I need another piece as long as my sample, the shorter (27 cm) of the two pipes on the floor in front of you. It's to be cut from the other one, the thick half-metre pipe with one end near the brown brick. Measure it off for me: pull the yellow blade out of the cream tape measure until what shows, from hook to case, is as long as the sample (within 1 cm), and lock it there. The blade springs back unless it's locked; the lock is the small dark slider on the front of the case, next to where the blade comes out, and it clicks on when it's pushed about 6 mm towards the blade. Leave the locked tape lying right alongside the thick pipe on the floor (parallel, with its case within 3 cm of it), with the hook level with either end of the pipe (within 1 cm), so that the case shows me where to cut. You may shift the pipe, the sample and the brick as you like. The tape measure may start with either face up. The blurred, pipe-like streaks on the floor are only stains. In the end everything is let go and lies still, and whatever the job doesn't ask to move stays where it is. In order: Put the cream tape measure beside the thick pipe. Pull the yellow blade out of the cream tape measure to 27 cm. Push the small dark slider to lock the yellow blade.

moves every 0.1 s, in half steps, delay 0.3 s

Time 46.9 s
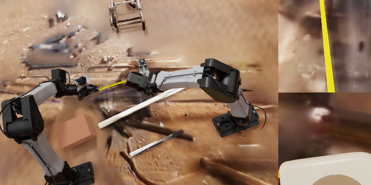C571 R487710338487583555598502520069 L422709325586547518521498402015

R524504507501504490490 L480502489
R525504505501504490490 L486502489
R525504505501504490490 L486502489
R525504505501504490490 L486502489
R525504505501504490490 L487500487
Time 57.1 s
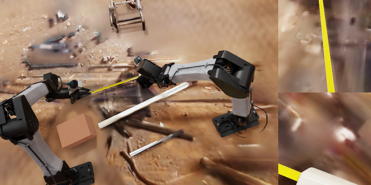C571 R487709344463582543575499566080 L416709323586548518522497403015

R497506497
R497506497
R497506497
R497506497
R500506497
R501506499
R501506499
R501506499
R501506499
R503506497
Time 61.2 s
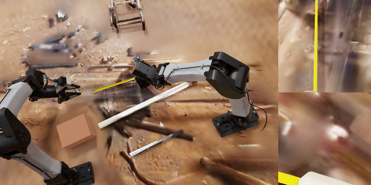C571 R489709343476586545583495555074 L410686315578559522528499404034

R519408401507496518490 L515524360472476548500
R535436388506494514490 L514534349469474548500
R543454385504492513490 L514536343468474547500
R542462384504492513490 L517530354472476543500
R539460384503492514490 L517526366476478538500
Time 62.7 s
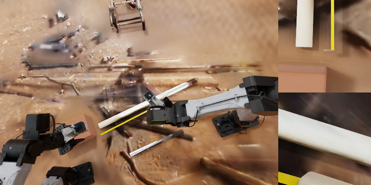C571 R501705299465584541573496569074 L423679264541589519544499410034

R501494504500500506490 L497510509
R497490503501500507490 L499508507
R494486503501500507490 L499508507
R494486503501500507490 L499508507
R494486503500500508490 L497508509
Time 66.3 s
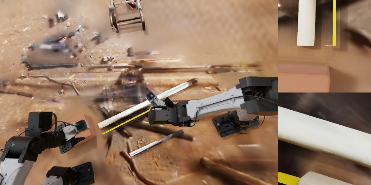C571 R502708299464584542573497568078 L423681265539590518545499411034

R504498501
R504498501
R513480501501500496500
R520460500501500493500
R537440497503502489500
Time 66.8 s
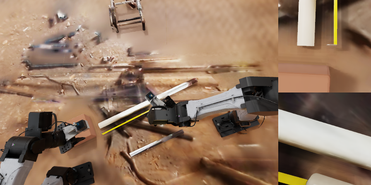C571 R501707299462583541573499568094 L423681265539590518545499411034

R549430495504504484500
R566424484504506482500
R579424468504504482500
R566428456503502489500
R551434454500500494500
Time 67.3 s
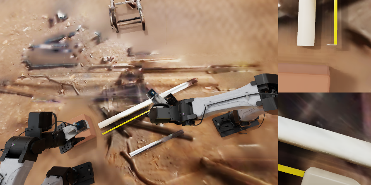C571 R504696299464583543574497567094 L423681265539590518545499411034

R527460467499500499500
R510482479497500500500
R507498490
R506500494
R506500494
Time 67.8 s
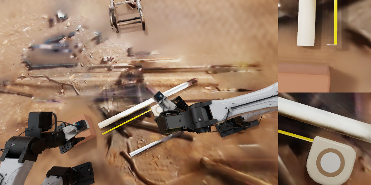C571 R509684291461582542573499569094 L423681265539590518545499411034

R506500494
R506502494
R506500494
R507500496
R507500496
R506502497
R504500496
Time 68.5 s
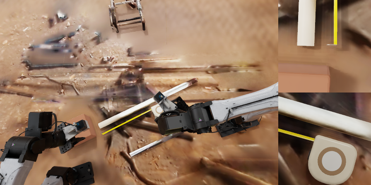C571 R509684291461582542573500568094 L423681265539590518545499411034

R504500496
R504500496
R506502497
R507502496
R506502497
R506502497
R503502497
R503502497
R503502497
R503502497
R503502497
R503502497
R504504499
R503504500
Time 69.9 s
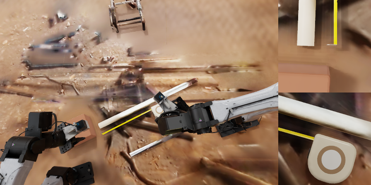C571 R509683291462582542573499568094 L423681265539590518545499411034

R503504500
hold
hold
hold
hold
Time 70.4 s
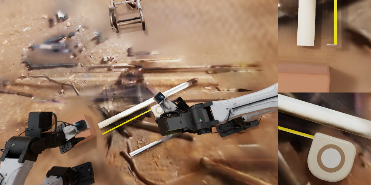C571 R510683291462583542573499568094 L423681265539590518545499411034

hold
hold
hold
hold
hold
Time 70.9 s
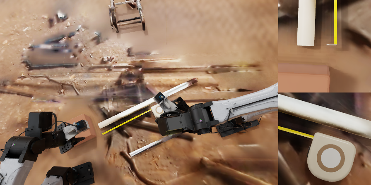C571 R510683291462583542573499568094 L423681265539590518545499411034

hold
hold
hold
hold
hold
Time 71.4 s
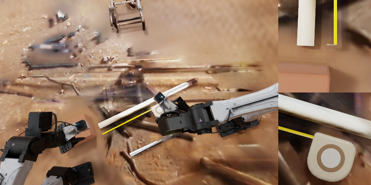C571 R510683291462583542573499568094 L423681265539590518545499411034

done
